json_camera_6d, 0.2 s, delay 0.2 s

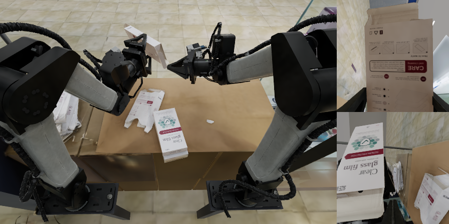R 8 -160 597, -94 -10 32, 22 53 82, 0. L -77 -225 586, 35 -83 44, -9 -50 -86, 81. Camera 555, 2 -58 -82
{"right": {"position": [0.008, -0.160, 0.597], "rotation": [0.255, -0.839, 0.480, 0.217, 0.533, 0.818], "gripper": 0.000}, "left": {"position": [-0.077, -0.225, 0.586], "rotation": [-0.931, -0.265, 0.252, -0.092, -0.497, -0.863], "gripper": 0.081}}

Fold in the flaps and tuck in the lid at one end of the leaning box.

{"right": {"position": [0.005, -0.169, 0.578], "rotation": [0.246, -0.868, 0.431, 0.205, 0.481, 0.853], "gripper": 0.000}, "left": {"position": [-0.077, -0.225, 0.586], "rotation": [-0.931, -0.265, 0.252, -0.092, -0.497, -0.863], "gripper": 0.078}}
